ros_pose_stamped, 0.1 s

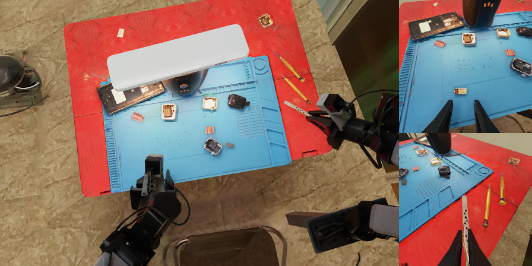R 281 -301 21, 62 55 -56, 66 -75 0, 11. L 241 109 29, 72 -24 -65, -32 -95 0, 36. Camera 140 37 817, 22 -6 -97, -27 -96 0
right_pose: {position: {x: 0.2810, y: -0.3014, z: 0.0209}, orientation: {x: -0.826, y: -0.314, z: -0.437, w: 0.165}}
right_gripper: {position: 0.0106}
left_pose: {position: {x: 0.2406, y: 0.1094, z: 0.0287}, orientation: {x: 0.897, y: -0.148, z: 0.410, w: 0.068}}
left_gripper: {position: 0.0358}

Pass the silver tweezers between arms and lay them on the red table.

right_pose: {position: {x: 0.2800, y: -0.3040, z: 0.0088}, orientation: {x: -0.833, y: -0.303, z: -0.434, w: 0.159}}
right_gripper: {position: 0.0000}
left_pose: {position: {x: 0.2497, y: 0.1133, z: 0.0384}, orientation: {x: 0.889, y: -0.115, z: 0.440, w: 0.061}}
left_gripper: {position: 0.0369}
